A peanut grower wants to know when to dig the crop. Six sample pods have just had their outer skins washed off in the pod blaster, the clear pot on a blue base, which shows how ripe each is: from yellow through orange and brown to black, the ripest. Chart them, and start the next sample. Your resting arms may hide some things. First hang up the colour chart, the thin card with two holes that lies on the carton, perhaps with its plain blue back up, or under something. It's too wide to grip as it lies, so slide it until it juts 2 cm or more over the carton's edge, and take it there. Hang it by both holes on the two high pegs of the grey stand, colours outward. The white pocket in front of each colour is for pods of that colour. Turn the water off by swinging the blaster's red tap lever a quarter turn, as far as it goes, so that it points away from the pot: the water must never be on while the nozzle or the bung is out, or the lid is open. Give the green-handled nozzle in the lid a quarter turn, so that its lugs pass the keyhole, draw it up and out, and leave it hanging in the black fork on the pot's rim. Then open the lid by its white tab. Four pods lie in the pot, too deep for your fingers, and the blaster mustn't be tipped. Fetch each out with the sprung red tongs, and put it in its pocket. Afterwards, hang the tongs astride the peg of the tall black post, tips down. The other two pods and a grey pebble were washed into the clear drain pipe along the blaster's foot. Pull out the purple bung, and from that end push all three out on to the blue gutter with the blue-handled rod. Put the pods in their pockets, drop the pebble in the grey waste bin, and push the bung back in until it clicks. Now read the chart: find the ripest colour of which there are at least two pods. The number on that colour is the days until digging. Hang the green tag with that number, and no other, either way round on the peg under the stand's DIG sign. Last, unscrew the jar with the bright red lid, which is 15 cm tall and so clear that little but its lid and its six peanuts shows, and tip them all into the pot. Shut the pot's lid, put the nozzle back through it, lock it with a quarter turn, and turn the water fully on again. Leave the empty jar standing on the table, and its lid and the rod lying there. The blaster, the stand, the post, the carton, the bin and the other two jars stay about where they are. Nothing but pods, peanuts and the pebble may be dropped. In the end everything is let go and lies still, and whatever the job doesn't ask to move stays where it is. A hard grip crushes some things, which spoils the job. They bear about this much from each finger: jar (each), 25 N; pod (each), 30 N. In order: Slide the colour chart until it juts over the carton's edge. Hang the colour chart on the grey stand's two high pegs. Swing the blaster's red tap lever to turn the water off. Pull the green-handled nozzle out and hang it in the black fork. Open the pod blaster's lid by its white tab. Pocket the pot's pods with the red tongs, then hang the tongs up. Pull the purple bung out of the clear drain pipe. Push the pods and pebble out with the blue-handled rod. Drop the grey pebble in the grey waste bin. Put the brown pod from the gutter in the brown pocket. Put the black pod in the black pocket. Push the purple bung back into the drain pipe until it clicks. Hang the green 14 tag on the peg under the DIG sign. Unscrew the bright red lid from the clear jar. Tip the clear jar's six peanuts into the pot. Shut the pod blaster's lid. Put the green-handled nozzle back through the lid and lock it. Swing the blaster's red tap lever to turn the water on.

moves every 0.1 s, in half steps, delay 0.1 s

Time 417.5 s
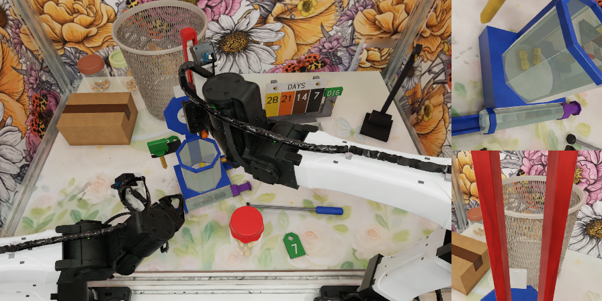C553 R484593366458516589591501542022 L464648331526552581580441512050

R609536571508512508500
R607536571510510507500
R607538570510510507500
R606540572510510506500
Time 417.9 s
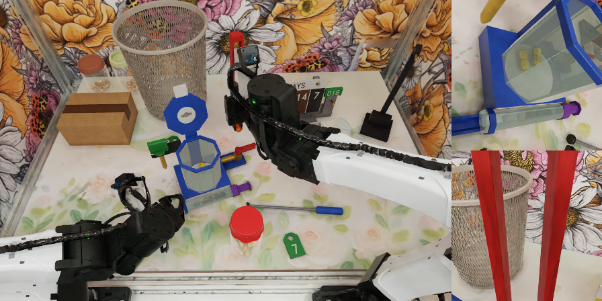C553 R504603379469516594595502531022 L464648331526552581580441512050

R605540570512510505500
R602544573511510503500
R600558574508510500500
R590562568506508500500
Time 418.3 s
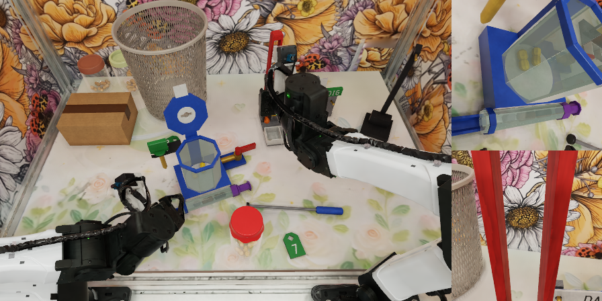C553 R524610391480513597598503519022 L464648331526552581580441512050

R583558560506508500500
R555560539506504500500
R531566522506502500500
R512574507504498499500
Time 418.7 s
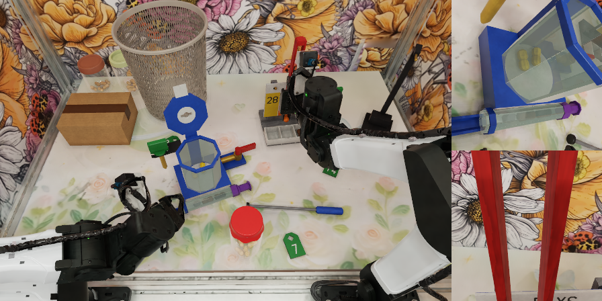C553 R538621400489513599599502511022 L464648331526552581580441512050

R504574501499496498500
R503550497
R501528498499496498500
R501510498
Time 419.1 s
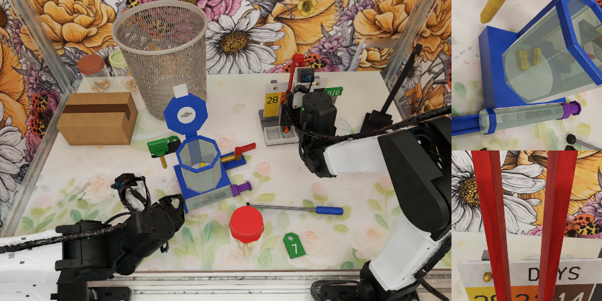C553 R539632400489516598599502511022 L464648331526552581580441512050

R501510498
R504510499500496500514
R504510499500496500505
R504510499
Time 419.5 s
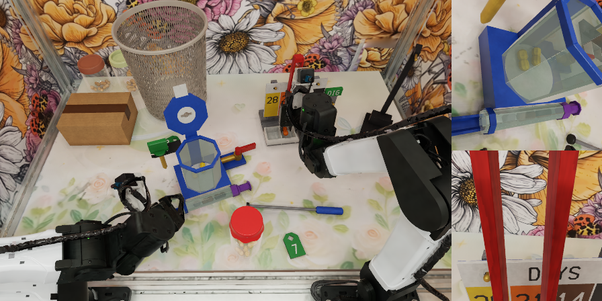C553 R538632400489515598599502511030 L464648331526552581580441512050

R501510498499496498494
R503510497
R504512499
R504510499
